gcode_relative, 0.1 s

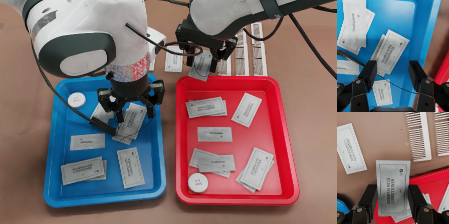R 510 -85 75, 1 2 -100, -32 -95 -2, 46. L 378 79 50, 0 1 -100, 17 -99 -1, 56. Camera -3 -5 702, 51 1 -86, 0 -100 -1

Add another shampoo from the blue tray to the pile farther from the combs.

T1 G91 G1 X12.4 Y12.3 Z-4.9 A0.1 B-0.1 C2.2 S36.2
T2 G91 G1 X-15.6 Y1.3 Z-3.6 A0.0 B-0.1 C1.0 S55.8
